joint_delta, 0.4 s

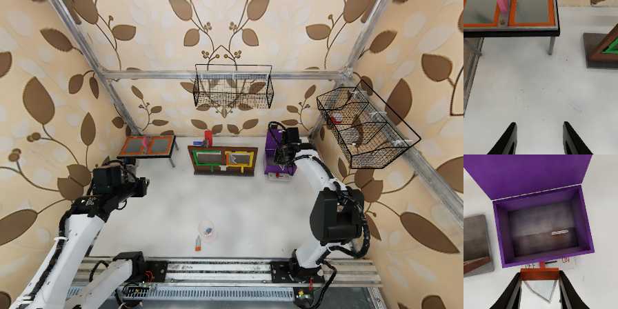R joints 3 100 83 -43 7 15, 443 -300 149, 51 -8 -86, -21 -98 -3, 37. L joints 3 55 50 -41 2 2, 288 318 199, 71 0 -71, 0 -100 0, 45. Camera -55 -54 801, 63 0 -78, 0 -100 0

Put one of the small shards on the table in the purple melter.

R490566537619477409495 L500500500500500500501
